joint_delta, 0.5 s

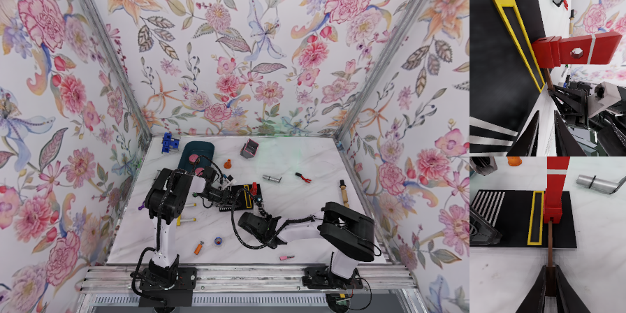R joints 65 102 43 -5 38 50, 240 -35 23, 71 5 -70, 9 -100 1, 14. L joints -18 118 59 -19 66 -8, 282 49 44, -20 -89 -40, -18 -37 91, 22. Camera -124 71 882, 63 -1 -77, 0 -100 1

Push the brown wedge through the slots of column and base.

R470514520510491476496 L500500500500500500501
